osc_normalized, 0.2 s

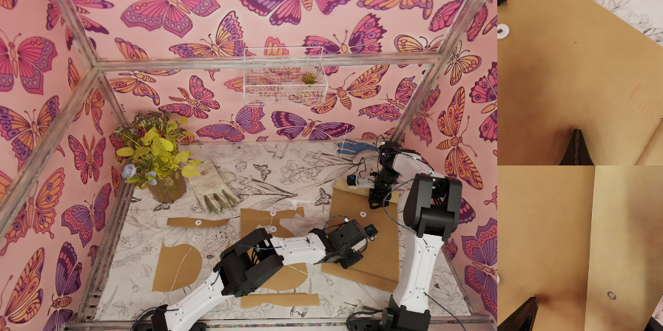R 442 -392 19, 4 -1 -100, 95 -31 4, 83. L 238 -260 17, 24 -60 -76, -93 -38 0, 0. Camera -111 69 904, 63 1 -78, -1 -100 -2

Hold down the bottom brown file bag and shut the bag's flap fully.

[-0.017, 0.004, 0.063, -0.006, 0.005, 0.003, -0.43, 0.000, 0.000, 0.000, 0.005, -0.001, 0.000, 1.00]
